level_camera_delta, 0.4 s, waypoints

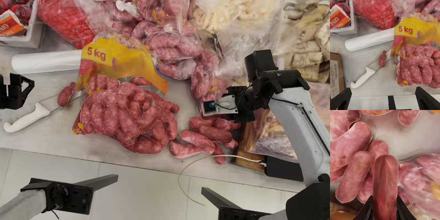R 183 683 150, -34 94 -5, -15 0 99, 32. L -337 468 169, 8 87 48, 99 -1 -16, 95. Camera 777, 1 98 22, 100 -1 0

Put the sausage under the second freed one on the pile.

R503528497500515500497 L500500500
